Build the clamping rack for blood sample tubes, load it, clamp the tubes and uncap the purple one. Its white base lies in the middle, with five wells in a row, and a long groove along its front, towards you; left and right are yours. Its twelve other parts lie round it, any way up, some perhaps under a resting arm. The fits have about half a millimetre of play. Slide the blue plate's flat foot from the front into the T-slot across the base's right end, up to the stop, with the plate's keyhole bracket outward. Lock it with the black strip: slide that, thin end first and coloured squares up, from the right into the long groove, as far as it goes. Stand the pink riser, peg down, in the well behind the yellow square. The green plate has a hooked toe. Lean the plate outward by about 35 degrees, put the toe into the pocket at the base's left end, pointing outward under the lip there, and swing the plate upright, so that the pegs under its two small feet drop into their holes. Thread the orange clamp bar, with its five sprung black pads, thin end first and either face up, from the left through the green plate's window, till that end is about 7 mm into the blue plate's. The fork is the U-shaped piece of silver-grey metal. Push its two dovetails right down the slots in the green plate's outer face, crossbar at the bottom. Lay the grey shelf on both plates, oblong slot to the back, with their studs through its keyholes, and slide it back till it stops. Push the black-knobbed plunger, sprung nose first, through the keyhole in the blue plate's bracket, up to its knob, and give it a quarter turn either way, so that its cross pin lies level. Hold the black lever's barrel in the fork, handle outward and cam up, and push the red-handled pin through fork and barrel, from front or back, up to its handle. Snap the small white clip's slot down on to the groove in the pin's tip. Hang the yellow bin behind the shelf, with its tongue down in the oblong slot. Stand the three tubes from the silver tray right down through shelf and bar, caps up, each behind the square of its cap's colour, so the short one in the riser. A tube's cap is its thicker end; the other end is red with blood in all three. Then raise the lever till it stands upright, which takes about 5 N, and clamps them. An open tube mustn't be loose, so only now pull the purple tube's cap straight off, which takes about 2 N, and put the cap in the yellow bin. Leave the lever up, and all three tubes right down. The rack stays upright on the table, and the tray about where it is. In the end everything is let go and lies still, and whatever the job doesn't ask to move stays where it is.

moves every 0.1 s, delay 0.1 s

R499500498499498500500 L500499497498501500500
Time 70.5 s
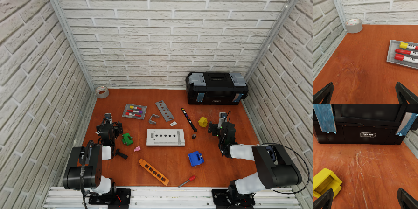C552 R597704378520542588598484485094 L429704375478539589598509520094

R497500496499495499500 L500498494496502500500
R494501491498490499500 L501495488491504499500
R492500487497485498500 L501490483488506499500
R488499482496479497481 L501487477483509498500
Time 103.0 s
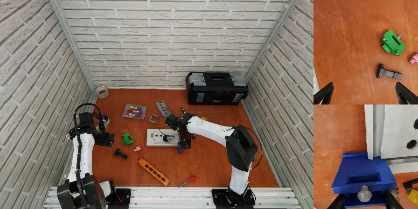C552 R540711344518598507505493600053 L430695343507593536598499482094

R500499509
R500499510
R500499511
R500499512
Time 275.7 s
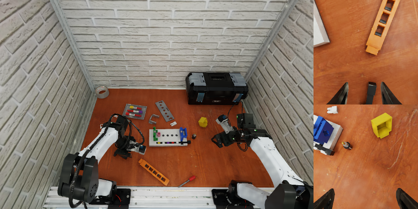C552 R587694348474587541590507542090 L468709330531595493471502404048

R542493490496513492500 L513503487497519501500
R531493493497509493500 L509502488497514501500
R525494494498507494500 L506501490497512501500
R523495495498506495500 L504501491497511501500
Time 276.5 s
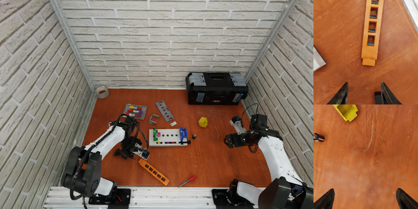C552 R604695344488592537598504522090 L474711328528595486448503415048

R514493498500502496500 L500501491496506502500
R514493498500502496500 L500501490496506502500
R515493498500503496500 L500501490496506502500
R514494498499503496500 L501501490496506502500
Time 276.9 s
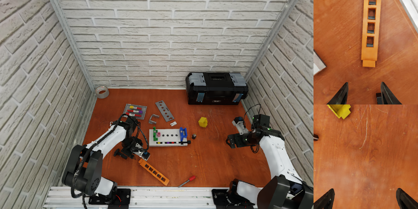C552 R607695343491593536598503518090 L475711328528595484445503417048

R510493499500501496500 L500500491496505502500
R508493500500500496500 L499500491496504502500
R506492500501500497500 L498500491496503503500
R505492500501500497500 L498500491496503503500
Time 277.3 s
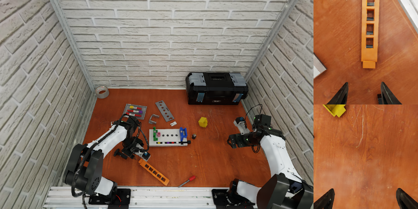C552 R609696343492593535599502517090 L475711327528595484442503418048

R505492500501500497500 L498500491496502503500
R505492500501500497500 L498500491496502502500
R505492500501500497500 L498500491496502502500
R505492500502500497500 L498500491496502502500
R505492500502500497500 L498500491496502502500
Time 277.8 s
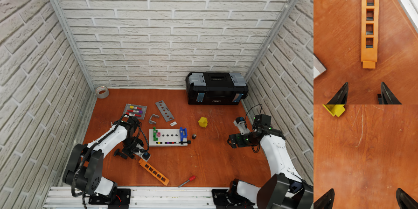C552 R609696343493593535599502516090 L475711327527595484442503419048

R504493500 L498500491496502502500
R504493500 L498500491496502502500
R504493500 L498500492496502502500
R503493500 L498500494497501502500
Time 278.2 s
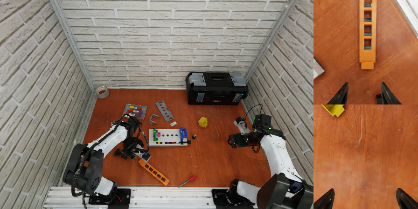C552 R609696343493594535599501516090 L475711326526595482441501419048

R503493500 L498500497
R503493500 L499499498
R503493500
R503493500
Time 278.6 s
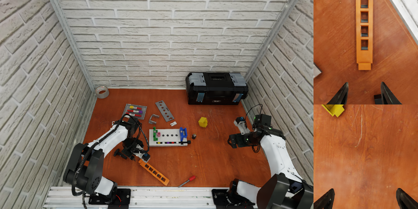C552 R609695343493594535599501516090 L475711325525595480441499420048

R503493500
R502495500
R501497500
hold
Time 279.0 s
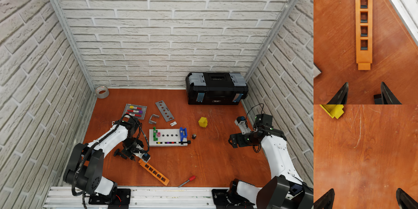C552 R610694343495593536599499516090 L475711325525595480440499420048

hold
L501505500
L502509499
L503517498501500500500
L504523498
L503522498
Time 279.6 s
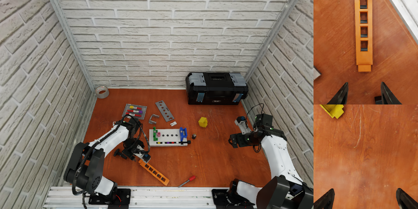C552 R610694343495593536599499516090 L475713325524595479439498421048

L504520500
L504518502503498499500
L503518500503498499500
L502517500
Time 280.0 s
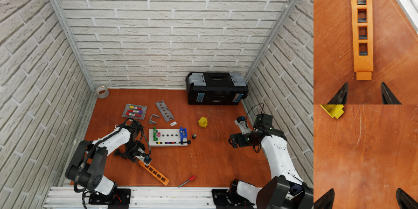C552 R610694343495593536599499516090 L476718324524595480439499421048

L502514500
L502513501
L502514499
L502514499
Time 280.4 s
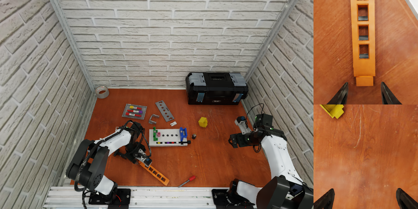C552 R610694343495593536599499516090 L477721324525595481439500421048

L501511498
L500508499
L500506499
L499506498
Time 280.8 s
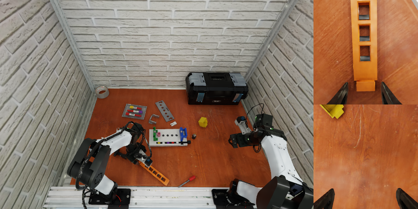C552 R610694343495593536599499516090 L478723324525595482439501421048

L499506498
L499506497
L499505497
L499505497
L498505497
L498505497
L499505497
L498505497
L498505497
L498505497
L499505497
L498505497
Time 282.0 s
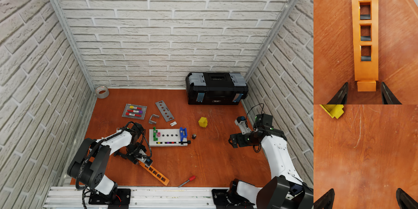C552 R610694343495593536599499516090 L478723324525595482439501421048

L499504498
L499504499
L499504499
L499504499
L499503499
L499503499
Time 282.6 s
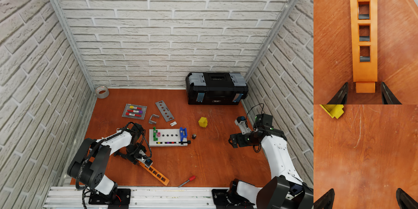C552 R610694343495593536599499516090 L478723324525595482439501421048

L499503499
L499502499
L499502499
L499502499
L499502499
L499502499
L499502499
L500502499
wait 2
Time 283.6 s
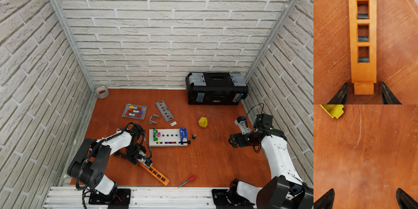C552 R610694343495593536599499516090 L477724323525595482440500420048

hold
hold
hold
L500500500500500500460
L500500500500501500460
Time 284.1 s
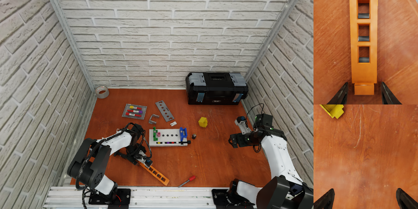C552 R610694343495593536599499516090 L477724323525595482440501420039

L500500500500501500470
L500500500500501500475
L500500500500501500475
L500500500500501500475
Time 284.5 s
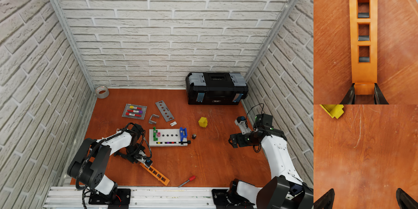C552 R610694343495593536599499516090 L477724323525595482440501420025

R495498501 L500497500
R489496501 L500494500
R476493503502502501460 L500487500
R464491504504503501460 L500481500
R471494502503505502460 L501481501
R472498502503507502460 L501477503
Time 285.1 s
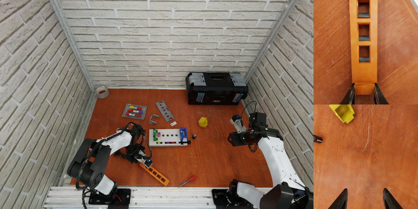C552 R601690344494592539598498520047 L477723323524595481440499420025

R470503503502509502464 L500476502502499499490
R462504504503509502484 L500473502
R459507505504509502500 L498474502501496499490
R462510506505512502500 L496475503501494499490
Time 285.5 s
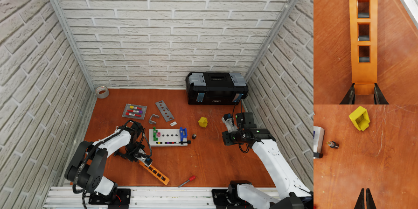C552 R589688345493590543598498520003 L477718323524595482440500420025

R463512507505513502500 L494476503500491499490
R478510507504512501500 L495481503501493499490
R479512509504512501500 L494481504501490498490
R475515509504512500500 L492481505501487498490
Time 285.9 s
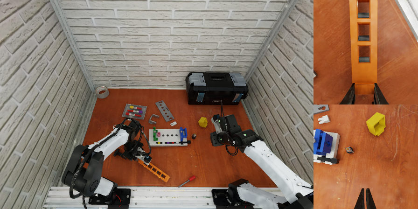C552 R576689345493588547599499516003 L476714324525595483444499417025

R464519508505510500500 L490479507501484498490
R475516507504509501500 L494482506501488498490
R478517509505510501500 L494482506501487497490
R476517510506510501500 L492482506501485497490
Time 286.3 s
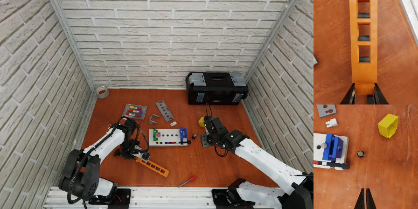C552 R566693346494587550599499513003 L472711325526595486455499411025

R465522509506509500500 L490480508502482497490
R475519506505508500500 L495482506502487497490
R478520508506509501500 L495483506502486497490
R476520509507509501500 L493483507501485496490
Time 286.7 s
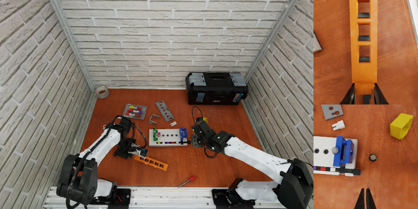C552 R555697348496585552599499510003 L469709326528596490468500405025

R469526509507508501500 L491481509502482496490
R467533507506507500500 L489480509502480496490
R470533509507508501500 L490479510503478496490
R478527509507508502500 L492480509503481495490
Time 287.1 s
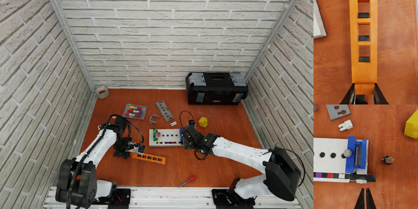C552 R545705349498583555600498507003 L464707328529596495484499401025

R483525508507507502500 L491480510503479495490
R487524507507507502500 L488480511503477495490
R493523505505505501500 L486479513503474495490
R499523502504504500500 L485479514503473495490
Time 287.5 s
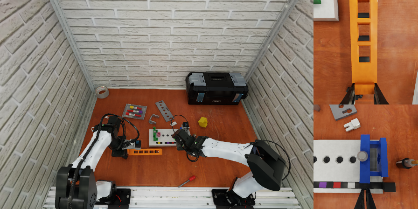C552 R539712350498581559600500503003 L459705329530595502506500400025

R504515501503504499500 L486479514504473495490
R504510501503503499500 L485479514504472495490
R504509500502503498500 L485479514504472495490
R505509499501503498500 L484479515505472495490
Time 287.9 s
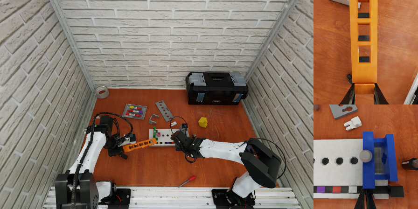C552 R538714351498580560600501502003 L453702332529595510533500406025

R506510498501503498500 L483479516505472496490
R506510498501502497500 L483480516505472496490
R506510498501502497500 L482480518506472497490
R506510497501502497500 L480481518506471497490
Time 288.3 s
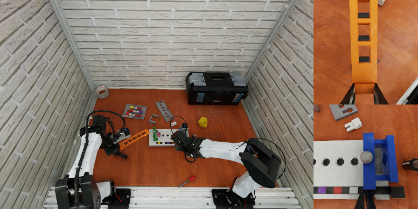C552 R537714351497580560600502502003 L448700333527595516557498418025

R506510497501502497500 L479481519506471498490
R506510497501502497500 L477481520507471499490
R506511497500502497500 L476481521508471500490
R506511497500502497500 L475482521508471501490
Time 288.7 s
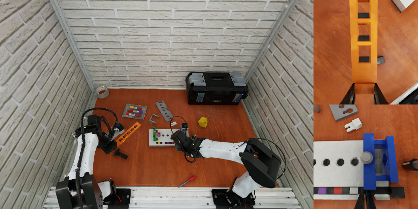C552 R537714351497579561600502502003 L442699335524595522577495437025

R506509497500502497500 L481483519508478502490
R505507498 L481483519508480502490
R505507498 L481484519509481502490
R504507498 L480484519509481502490
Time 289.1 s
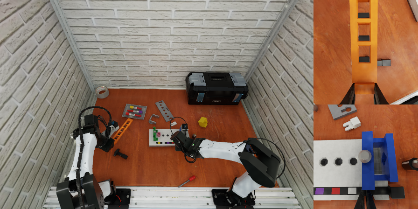C552 R538715351498579561600501501003 L438699337519595525589495455025

R504507498 L484484518509486502490
R504507498 L485485517508487502490
R504507498 L485485517508488502490
R504507498 L484485518508487503490
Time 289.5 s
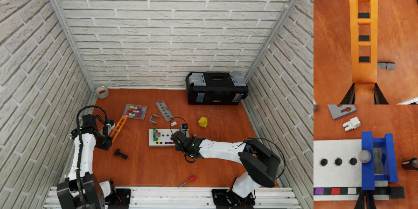C552 R538715351499579561600501501003 L435698338515595528594495467025

R504506498 L485486517508489503490
R503504498 L486486517508490503490
L486486517508490503490
L488487516508492503490
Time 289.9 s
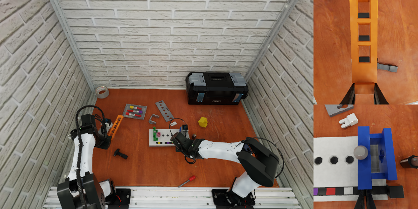C552 R539717351501580561600499500003 L433698339512595529597495476025

L489487515508494503490
L490487514507496503490
L491487514507497503490
L492487513507498503490
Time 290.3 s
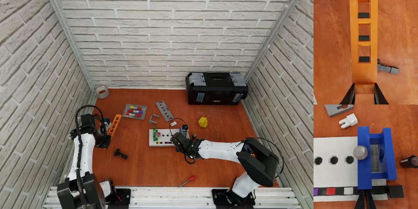C552 R539717351501579561600499500003 L432698339511595530598496480025

L492487513507498503490
L492487514507498503490
L492487514507498503490
L492487513507498503490
L492486514508498503490
L492486514508498503490
L492486514508498503490
L492486513508498503490
L492486513508498503490
L493487512507498502490
L494488510506499502490
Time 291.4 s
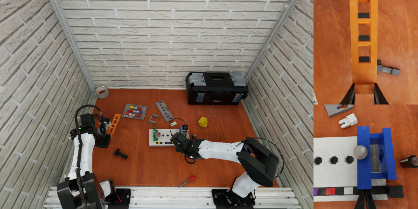C552 R539717351501579561600499500003 L432698340510595531598496480025

L495488510506499502490
L495489510506499502490
L495489509506499502490
L495489509506499502490
L496489509505499502490
L496489509505499502490
L496489509505499502490
L496490509505499502490
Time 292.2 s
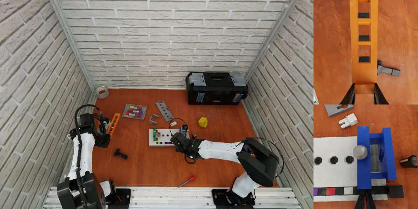C552 R539717351501579561600499500003 L431697341509594532598497481025

L496490508505499502490
R500500501 L496492507505499502490
R500500502 L497493506504500502490
R500500505 L497493506504500502490
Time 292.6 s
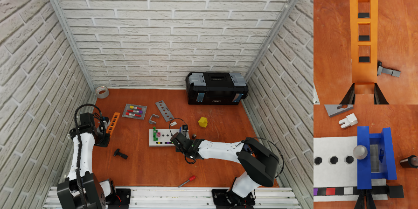C552 R539717351501579561600499500003 L431697341509594533598497481025

R500500508 L497493506504500501490
R500500510 L497493506504500501490
R499498511 L497493506504500501490
R498497511 L497493506504500501490
R497497510 L497493506504500501490
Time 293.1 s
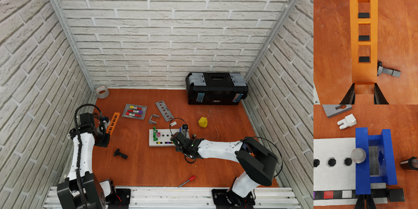C552 R539717352501579561600499499003 L431697341509594533598497482025

R496497508 L498494505504500501490
R496497506 L499495504503500501490
R496497505 L500496502
R497497505 L500497501
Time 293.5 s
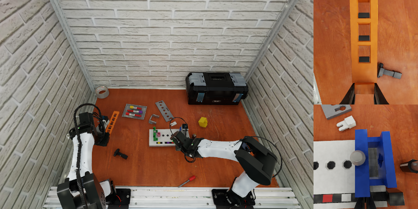C552 R539717353502579561600499499003 L430696342508593535598498482025

R497497505 L501497501
R496497505 L501497501
R497497505 L500497501
R497497505 L501497501
R496497505 L501497501
R496497505 L500497501
R496497505 L500497501
R496497505 L500497501
R496497505 L501497501
R497497505 L501498501
R497497504 L501498501
R497497504 L501498501
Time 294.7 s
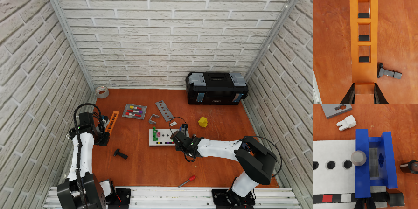C552 R539717353502580560600498500003 L430695343508593535598499482025

R497497504
R497497504
R497497504
R497497504
R497497504
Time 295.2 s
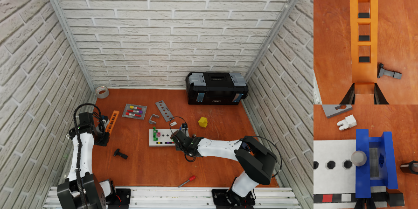C552 R539717353501580560600498500003 L430695343508593536598499482025

R497498504
R497498503
R497498503
R497498502
